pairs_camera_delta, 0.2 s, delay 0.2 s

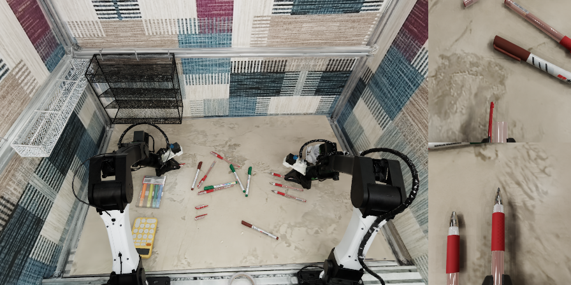R 306 145 978, -67 26 70, 35 -72 60, 8. L -161 99 1009, 70 25 67, 29 75 -59, 12. Camera 880, -1 -63 -78

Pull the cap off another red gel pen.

R: position x=+1 y=+0 z=+14 rotation rx=+1.3 ry=-1.1 rz=+0.9 grip=-8 | L: position x=+2 y=+16 z=+17 rotation rx=-1.5 ry=+1.2 rz=-0.3 grip=-12
